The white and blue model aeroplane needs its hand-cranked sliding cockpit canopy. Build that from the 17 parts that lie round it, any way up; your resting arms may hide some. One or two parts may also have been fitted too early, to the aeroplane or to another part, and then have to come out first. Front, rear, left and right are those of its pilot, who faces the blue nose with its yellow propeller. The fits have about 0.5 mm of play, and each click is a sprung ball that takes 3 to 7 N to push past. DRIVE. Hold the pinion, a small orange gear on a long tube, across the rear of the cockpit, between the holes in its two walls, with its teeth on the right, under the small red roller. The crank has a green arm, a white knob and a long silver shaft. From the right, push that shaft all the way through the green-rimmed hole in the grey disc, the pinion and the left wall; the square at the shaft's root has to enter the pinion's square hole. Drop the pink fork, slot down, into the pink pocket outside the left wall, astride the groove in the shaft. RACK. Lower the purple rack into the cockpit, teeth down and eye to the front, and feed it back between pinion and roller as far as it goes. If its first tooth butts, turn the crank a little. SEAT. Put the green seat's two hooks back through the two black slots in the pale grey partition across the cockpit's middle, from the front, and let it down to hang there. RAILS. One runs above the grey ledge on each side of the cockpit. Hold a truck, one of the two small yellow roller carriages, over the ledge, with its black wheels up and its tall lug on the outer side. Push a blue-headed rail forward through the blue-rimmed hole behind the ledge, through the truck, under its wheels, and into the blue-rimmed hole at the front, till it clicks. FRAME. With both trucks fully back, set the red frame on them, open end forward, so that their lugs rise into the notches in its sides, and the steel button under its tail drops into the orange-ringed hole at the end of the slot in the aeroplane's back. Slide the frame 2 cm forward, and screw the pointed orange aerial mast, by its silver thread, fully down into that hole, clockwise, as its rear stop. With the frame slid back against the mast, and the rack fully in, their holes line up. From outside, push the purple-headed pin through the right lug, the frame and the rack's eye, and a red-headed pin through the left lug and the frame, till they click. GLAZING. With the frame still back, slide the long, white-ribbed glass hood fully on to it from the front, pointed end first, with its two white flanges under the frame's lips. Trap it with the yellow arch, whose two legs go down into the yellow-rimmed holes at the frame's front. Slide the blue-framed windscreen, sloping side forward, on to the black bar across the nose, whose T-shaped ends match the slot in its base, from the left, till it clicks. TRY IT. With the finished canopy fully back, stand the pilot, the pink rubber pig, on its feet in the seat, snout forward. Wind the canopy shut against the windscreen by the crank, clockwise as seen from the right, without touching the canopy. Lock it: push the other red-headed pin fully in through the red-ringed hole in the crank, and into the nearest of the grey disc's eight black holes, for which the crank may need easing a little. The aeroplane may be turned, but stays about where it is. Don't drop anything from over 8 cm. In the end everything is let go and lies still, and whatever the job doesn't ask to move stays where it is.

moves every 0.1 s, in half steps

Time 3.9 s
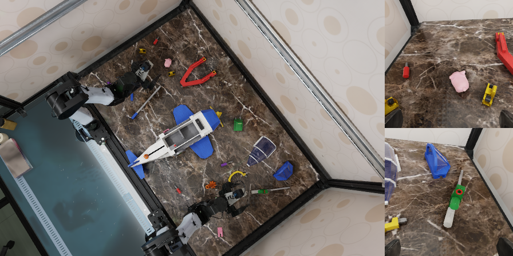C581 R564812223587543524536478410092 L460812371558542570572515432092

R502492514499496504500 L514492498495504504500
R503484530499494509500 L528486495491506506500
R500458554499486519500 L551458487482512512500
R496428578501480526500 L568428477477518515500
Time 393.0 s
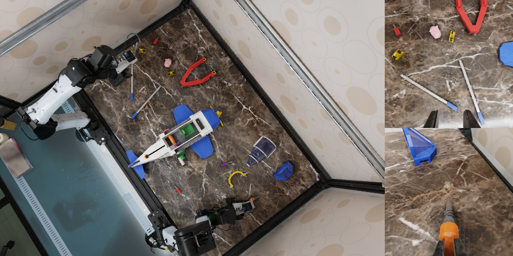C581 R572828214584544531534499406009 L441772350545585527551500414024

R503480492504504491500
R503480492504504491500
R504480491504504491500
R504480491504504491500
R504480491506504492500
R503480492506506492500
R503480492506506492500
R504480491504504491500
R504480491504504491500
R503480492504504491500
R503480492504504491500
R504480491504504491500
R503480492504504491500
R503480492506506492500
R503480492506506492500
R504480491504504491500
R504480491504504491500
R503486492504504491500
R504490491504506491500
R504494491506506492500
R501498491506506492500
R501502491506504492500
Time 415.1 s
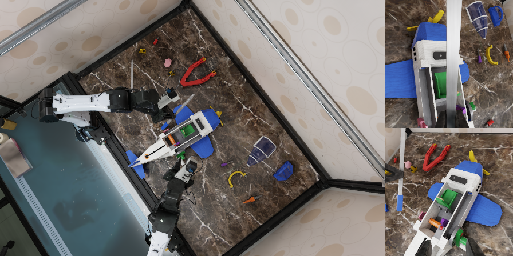C581 R496769261518558580584532457033 L489779304573566482527448419008

R412456550498478520500 L555360414486532426500
R434470537496484516500 L535380431489526440500
R447476529496486512500 L522398445490522449500
R470488515497492508500 L511424464492514463500
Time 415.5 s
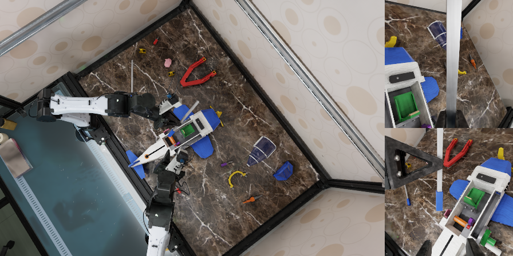C581 R487764267508559581585538464033 L494768295583548472506441419008

R480494508497494505500 L505442476494510471500
R488496503 L502454484496508478500
R489496505 L500458486497508480500
R489494505 L499460487496508482500
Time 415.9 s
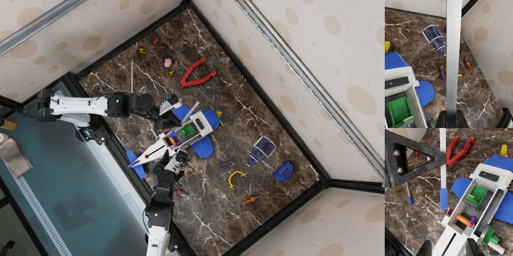C581 R486764267507559580585539464033 L495766295584545470503441420008

R489494505 L499462487496508482500
R491492506 L499462487496506482500
R491492506 L499462487496506482500
R490492507 L498462489496506482500
R491494506 L498462489497506483500
R491494506 L498464489497506483500
R491494506 L498464489497506483500
R491494506 L498464489497506483500
R491494506 L498464489497506483500
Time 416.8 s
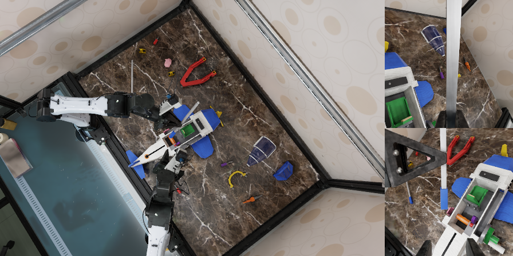C581 R486764267506560580585539464033 L495766294584544470503440420008

R491494506 L498464489497506483500
R489494505 L500466490497506483500
R493496503 L501472491498504486500
R496498499 L502484494499504492500
